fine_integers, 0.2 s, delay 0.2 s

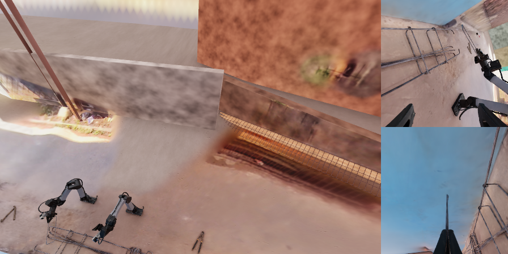R 366 -423 260, 93 36 -7, -10 8 -99, 4. L 356 143 325, 31 -85 -42, -34 -51 79, 76. Camera 646 1150 2292, -68 -16 -71, -22 98 0
36562,-42300,26010,-13480,10431,-8245,416,35563,14322,32500,20397,-1728,5434,7610

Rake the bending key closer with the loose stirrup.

34533,-55700,28378,-11217,13973,-12460,0,35111,15244,32980,18656,658,5560,8142
